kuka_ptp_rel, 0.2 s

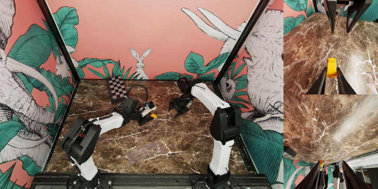R joints 17 116 102 -78 -24 75, 344 -132 130, -14 38 -91, -87 -49 -7, 53. L joints -31 98 56 1 32 24, 329 0 117, 27 -78 -57, -94 -34 3, 25. Camera -124 67 878, 64 -1 -77, 0 -100 2

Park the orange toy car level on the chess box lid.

R: PTP_REL {A1 0.93, A2 0.21, A3 1.42, A4 -1.48, A5 2.95, A6 -3.65}
R: GRIP(54.1)
L: PTP_REL {A1 2.62, A2 -0.78, A3 -2.28, A4 3.66, A5 -1.80, A6 -2.43}
L: GRIP(19.6)
